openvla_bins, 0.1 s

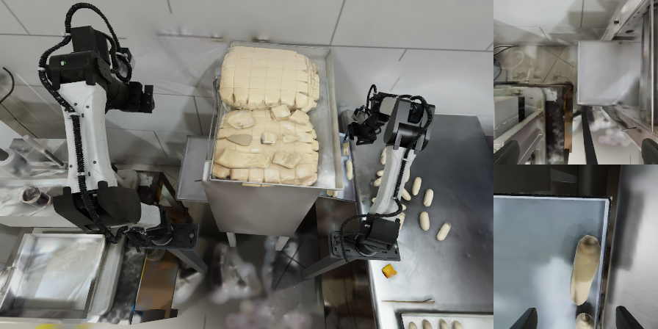R 444 -97 1150, -25 42 87, 97 15 20, 59. L -298 -159 714, 0 1 100, 100 4 0, 94. Camera 1047, 0 -46 -89

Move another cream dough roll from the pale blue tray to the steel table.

128 129 129 128 128 128 164 128 128 128 128 128 128 255
